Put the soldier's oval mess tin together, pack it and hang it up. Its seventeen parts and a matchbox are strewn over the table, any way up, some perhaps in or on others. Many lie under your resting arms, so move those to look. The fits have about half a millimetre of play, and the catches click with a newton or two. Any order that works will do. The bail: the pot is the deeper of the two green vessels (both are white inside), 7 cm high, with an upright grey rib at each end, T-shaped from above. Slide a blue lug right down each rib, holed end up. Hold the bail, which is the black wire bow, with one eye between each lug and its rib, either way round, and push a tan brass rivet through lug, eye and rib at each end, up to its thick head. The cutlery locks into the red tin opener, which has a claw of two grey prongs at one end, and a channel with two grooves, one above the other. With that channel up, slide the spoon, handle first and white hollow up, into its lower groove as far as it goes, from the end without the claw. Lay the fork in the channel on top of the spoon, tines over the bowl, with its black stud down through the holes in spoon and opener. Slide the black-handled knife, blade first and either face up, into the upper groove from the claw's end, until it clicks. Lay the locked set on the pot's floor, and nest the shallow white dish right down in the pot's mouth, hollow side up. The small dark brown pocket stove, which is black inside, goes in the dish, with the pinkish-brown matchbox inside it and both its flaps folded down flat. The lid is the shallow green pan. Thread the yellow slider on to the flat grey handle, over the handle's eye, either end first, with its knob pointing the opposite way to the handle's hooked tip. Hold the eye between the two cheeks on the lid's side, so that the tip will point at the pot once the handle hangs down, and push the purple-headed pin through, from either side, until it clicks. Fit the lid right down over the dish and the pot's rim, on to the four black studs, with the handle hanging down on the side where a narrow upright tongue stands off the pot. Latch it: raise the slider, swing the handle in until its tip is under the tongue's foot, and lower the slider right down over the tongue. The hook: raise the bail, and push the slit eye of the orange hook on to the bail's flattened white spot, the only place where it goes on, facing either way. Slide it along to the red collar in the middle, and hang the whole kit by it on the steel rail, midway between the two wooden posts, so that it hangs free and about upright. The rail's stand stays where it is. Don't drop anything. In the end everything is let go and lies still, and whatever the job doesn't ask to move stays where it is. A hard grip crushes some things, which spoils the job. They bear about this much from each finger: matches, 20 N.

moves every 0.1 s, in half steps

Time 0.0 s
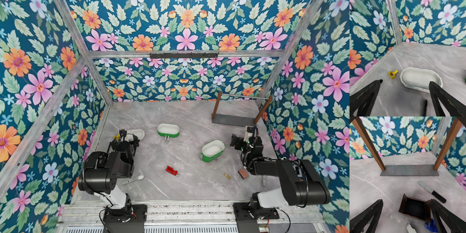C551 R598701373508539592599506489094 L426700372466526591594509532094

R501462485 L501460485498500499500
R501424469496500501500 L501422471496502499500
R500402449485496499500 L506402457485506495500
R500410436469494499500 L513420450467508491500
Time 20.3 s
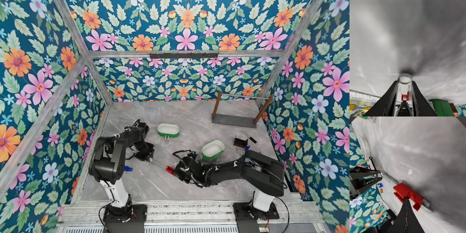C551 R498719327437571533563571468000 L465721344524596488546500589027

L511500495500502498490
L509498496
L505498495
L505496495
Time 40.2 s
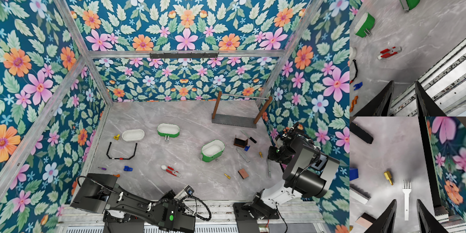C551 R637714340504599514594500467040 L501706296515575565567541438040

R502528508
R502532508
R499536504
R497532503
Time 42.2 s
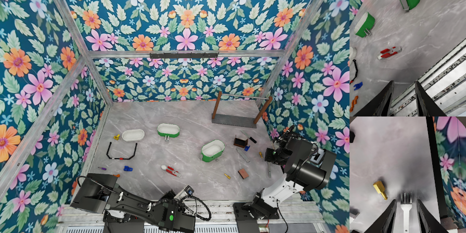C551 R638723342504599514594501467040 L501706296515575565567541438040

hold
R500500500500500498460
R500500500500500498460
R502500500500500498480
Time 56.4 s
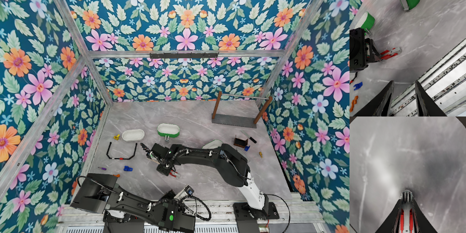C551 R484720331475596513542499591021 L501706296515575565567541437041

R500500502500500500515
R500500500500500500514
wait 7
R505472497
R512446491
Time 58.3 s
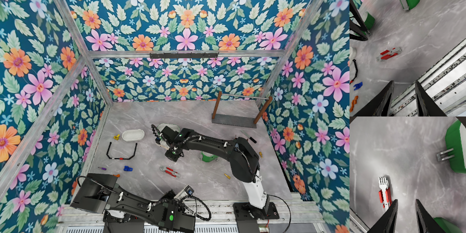C551 R497707345478596515548498587035 L501706296515575565567541437041

R561492549498502499500
R550488540
R555486543498504500500
R555482541500502500500
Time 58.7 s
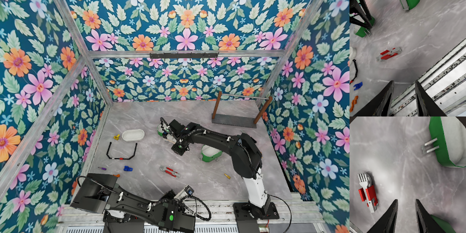C551 R505708354480597515552498586035 L501706296515575565567541437041

R559482544498502500500
R548482532
R555484534500502500500
R559484531500502500500
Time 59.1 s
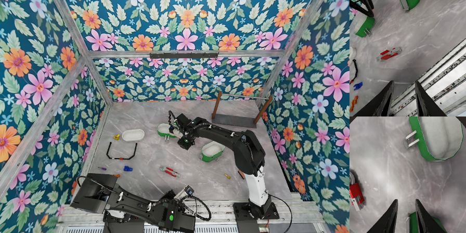C551 R514708361481597515554497584035 L501706296515575565567541437041

R568484537498504500500
R553482527
R558484530499504502500
R561484525
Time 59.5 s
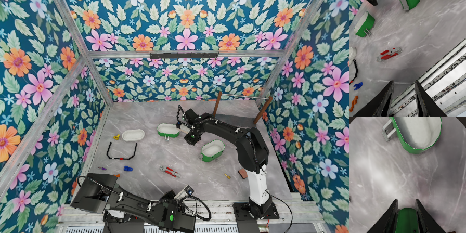C551 R524708368483597515558498582035 L501706296515575565567541437041

R570484529499502502500
R554482520
R561482523500502502500
R564484518500502502500
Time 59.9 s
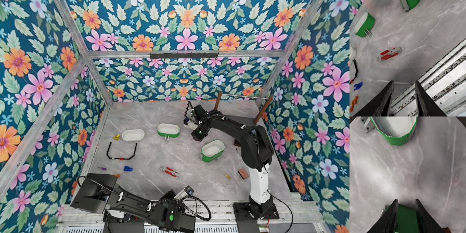C551 R534708374483597515560498580035 L501706296515575565567541437041

R572486520499504502500
R557484515
R561484516500502502500
R564484512499502502500
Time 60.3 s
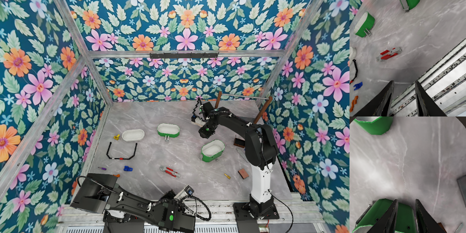C551 R545709379484598516563498578035 L501706296515575565567541437041

R575484513499502502500
R560484509
R563484506499502502500
R564484501499502502500
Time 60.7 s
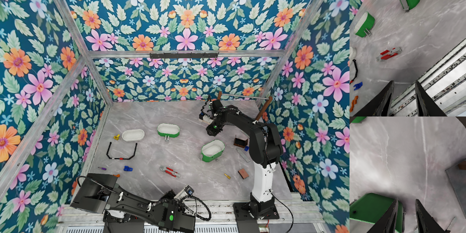C551 R557709383485598516566498575035 L501706296515575565567541437041

R574486501499504502500
R561484498
R565484497499504504500
R565484495499502504500
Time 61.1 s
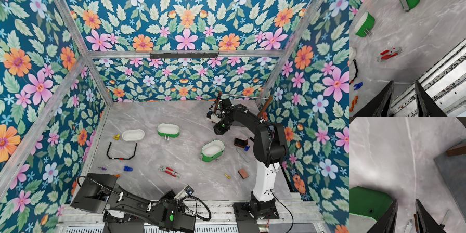C551 R568709385486598516569498573035 L501706296515575565567541437041

R575486495499504504500
R560486494
R561486490501502504500
R562486485501502504500
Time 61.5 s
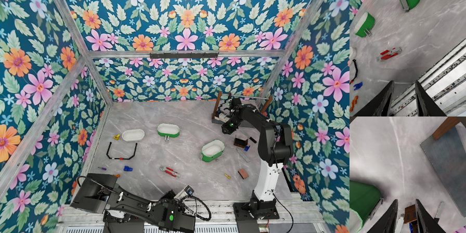C551 R580709385486598516572498570035 L501706296515575565567541437041

R573484485501502504500
R559482490
R561484488501502504500
R559486482501502504500
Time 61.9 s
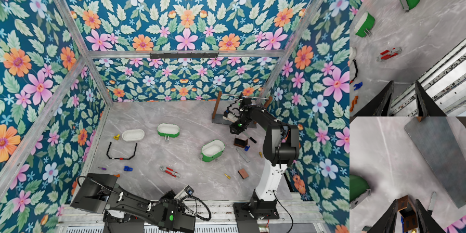C551 R591709385487598517574498567035 L501706296515575565567541437041

R571486477499504506500
R557486479499504506500
R558484476501504506500
R555484471501502504500
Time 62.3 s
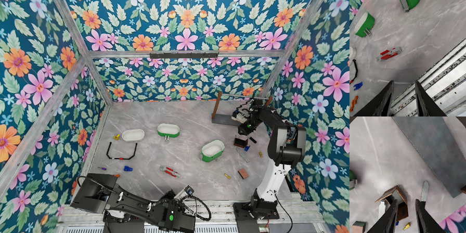C551 R604709383487598518577499563035 L501706296515575565567541437041

R566484468501502506500
R551484474
R555486471501502506500
R551488465501502506500
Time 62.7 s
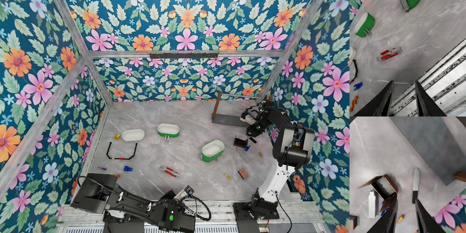C551 R616709380487597519580499561035 L501706296515575565567541437041

R553488465501502506500
R548486468501504504500
R533498474
R514508480
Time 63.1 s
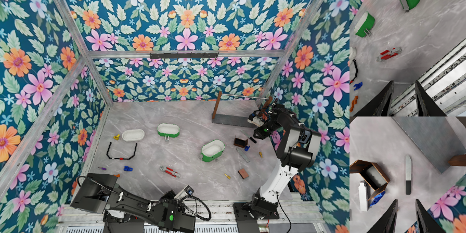C551 R625709377488597520581499558035 L501706296515575565567541437041

R506514482501498506500
R507512488
R508510492
R507510494
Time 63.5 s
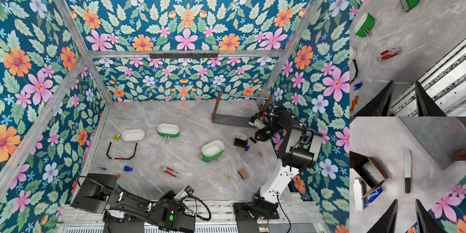C551 R627711375487597520581499558035 L501706296515575565567541437041

R503512495
R503516493501502506500
R502518491
R500518492499502506500
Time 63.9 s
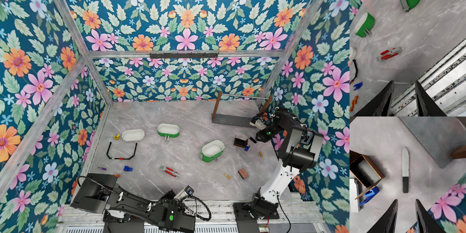C551 R629712375488597521582498558035 L501706296515575565567541437041

R496514493
R492510494497500505500
R492510494497500505500
R492510492497500507500
R492510492497500507500
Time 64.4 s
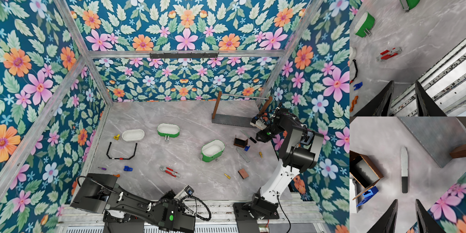C551 R629713375487597522582498557035 L501706296515575565567541437041

R492510492497500505500
R495508495
R497506497
R500504498
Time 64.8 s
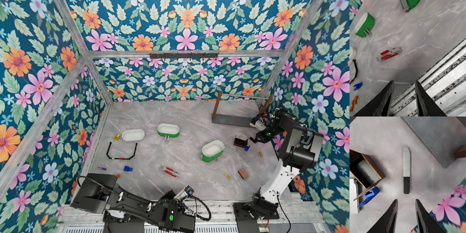C551 R628714374486597521582499558035 L501706296515575565567541437041

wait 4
R498512499
R496524501
R496532501
R497532507
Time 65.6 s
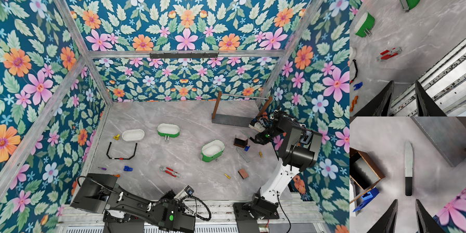C551 R628718373485597519582501557035 L501706296515575565567541437041

R498524511
R497514515
R497512515
R497512513
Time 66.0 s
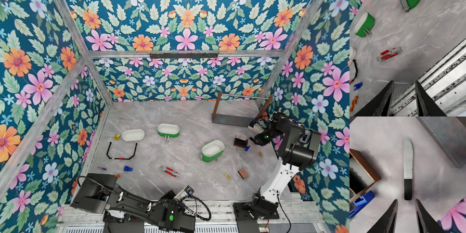C551 R628721373485597520582501557035 L501706296515575565567541437041

R496516511
R494518512
R494512512
R494506512
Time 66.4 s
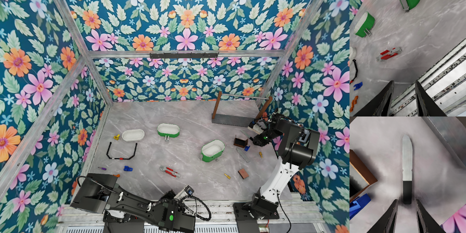C551 R628723374485597520582501557035 L501706296515575565567541437041

R494502510
R494502510
R494502510
R494502510
R494502510
R494502510
R494502510
R494502510502500500465
R494502510502500500465
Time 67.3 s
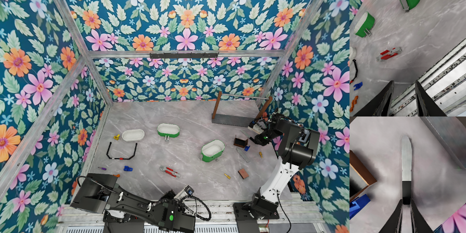C551 R629723374486597521582500557015 L501706296515575565567541437041

R494502508500500500486
R493502506500500500486
R493502504498500500486
R495502503
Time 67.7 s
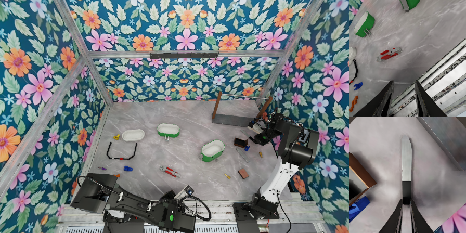C551 R628723375486597521582500557015 L501706296515575565567541437041

hold
hold
hold
hold
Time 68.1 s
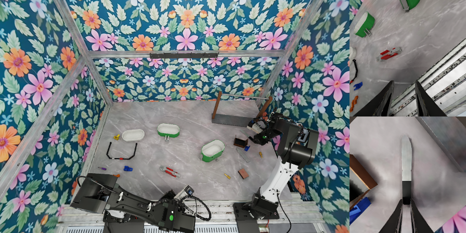C551 R628723375485597521582500557015 L501706296515575565567541437041

hold
hold
R500472498 L488502517486498493496
R497442497 L477504534472496486500
R500440498 L481504531474496486500
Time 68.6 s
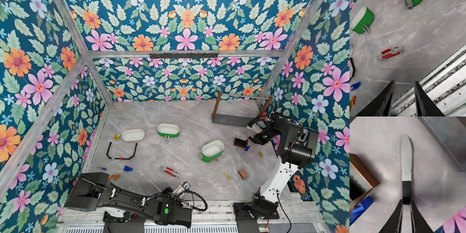C551 R627722375484597519582502557015 L497706300516578560571534438038

R488422493505498497490 L491504523474502486495
R476406485507496496490 L499512513473508488495
R464386480509494496490 L490514521468506487500
R474402484509496496490 L497508513474504487500
